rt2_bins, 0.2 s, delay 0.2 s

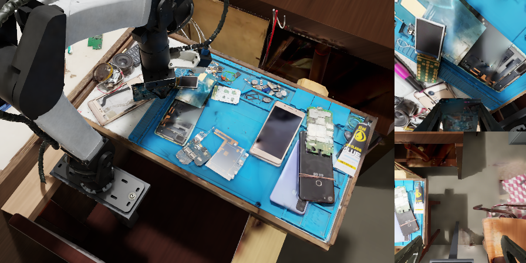R 271 -352 308, 49 0 -87, 0 -100 0, 93. L 236 289 72, 0 0 -100, -76 -64 0, 46. Camera -122 -2 709, 41 23 -88, 48 -88 0

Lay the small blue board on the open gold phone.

0 128 128 128 128 128 128 0 122 144 111 127 129 144 158
